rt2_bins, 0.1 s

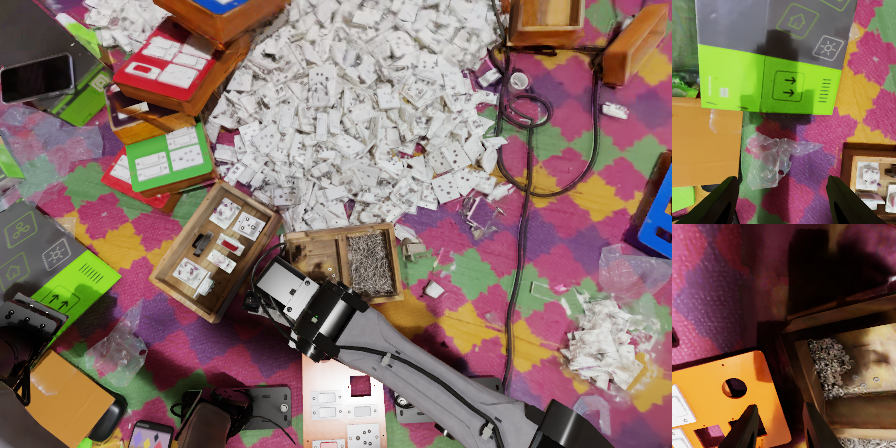R 156 49 92, 0 16 -99, 97 -25 -4, 34. L 150 448 202, 21 36 -91, 86 -51 0, 65. Camera 149 7 769, 25 -1 -97, -4 -100 0

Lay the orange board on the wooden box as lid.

0 123 122 127 128 128 132 163 128 128 128 128 128 128 76
